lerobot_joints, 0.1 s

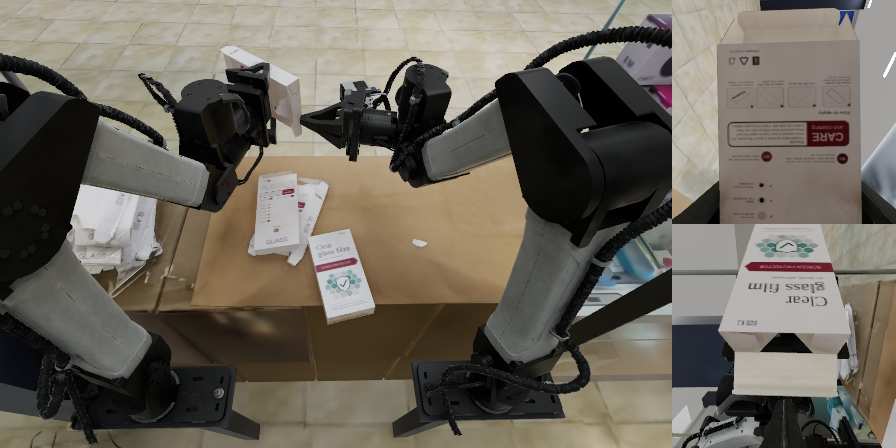R joints 16 107 50 57 -63 92, 372 24 205, 18 98 0, -2 1 -100, 0. L joints -17 97 40 55 -1 -90, 455 99 202, 96 -29 -3, 3 -1 100, 82. Camera -85 -5 555, 58 -3 -82, -2 -100 2
{"right_j1.pos": 16.5, "right_j2.pos": 106.5, "right_j3.pos": 50.4, "right_j4.pos": 56.8, "right_j5.pos": -63.4, "right_j6.pos": 91.9, "right_grip.pos": 0, "left_j1.pos": -17.4, "left_j2.pos": 96.9, "left_j3.pos": 39.8, "left_j4.pos": 55.3, "left_j5.pos": -1.0, "left_j6.pos": -90.0, "left_grip.pos": 87}

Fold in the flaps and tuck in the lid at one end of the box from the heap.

{"right_j1.pos": 16.5, "right_j2.pos": 106.5, "right_j3.pos": 50.4, "right_j4.pos": 56.8, "right_j5.pos": -63.4, "right_j6.pos": 91.9, "right_grip.pos": 1, "left_j1.pos": -18.3, "left_j2.pos": 96.6, "left_j3.pos": 39.8, "left_j4.pos": 55.6, "left_j5.pos": -1.2, "left_j6.pos": -90.3, "left_grip.pos": 84}
